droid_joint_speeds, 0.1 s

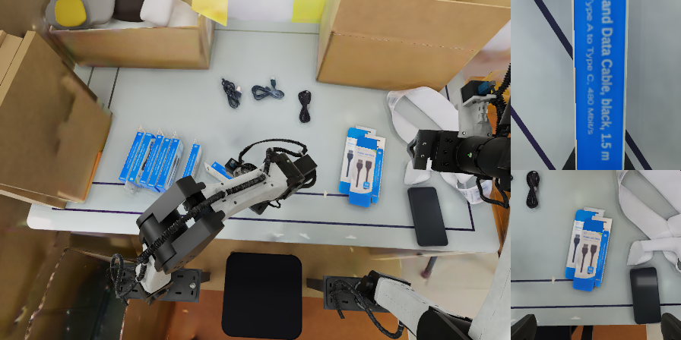R joints -13 77 98 -84 -6 -11, 277 -314 315, 46 -1 -89, -2 -100 0, 94. L joints -52 117 81 -64 -17 -109, 242 38 36, 12 33 -94, 83 -55 -8, 22. Camera 45 20 817, 33 1 -94, 5 -100 0

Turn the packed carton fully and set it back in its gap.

[0.00, 0.00, 0.00, 0.00, 0.00, 0.00, 0.00, 0.01, -0.06, 0.50, -0.54, -0.01, 0.01, 0.79]
